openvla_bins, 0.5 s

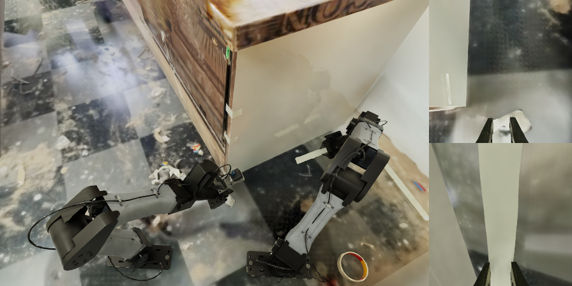R 430 31 960, -19 23 95, 34 93 -16, 22. L 49 159 836, 65 12 75, 37 81 -45, 18. Camera 857, 0 -55 -83

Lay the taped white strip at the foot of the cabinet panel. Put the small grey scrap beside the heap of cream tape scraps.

124 125 149 129 129 129 0 75 113 129 124 118 133 0
